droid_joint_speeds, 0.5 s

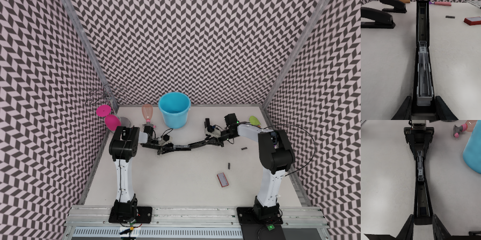R joints 12 114 73 -31 -54 -68, 371 -88 88, 1 83 -56, 100 -2 0, 26. L joints -4 127 66 -15 67 75, 368 120 12, 1 -92 -38, -100 -2 2, 31. Camera -120 53 885, 64 2 -77, 1 -100 -2

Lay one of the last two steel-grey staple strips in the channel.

[0.00, -0.03, -0.01, -0.01, 0.02, 0.01, 0.49, 0.01, 0.01, 0.02, -0.04, 0.00, 0.03, 0.80]
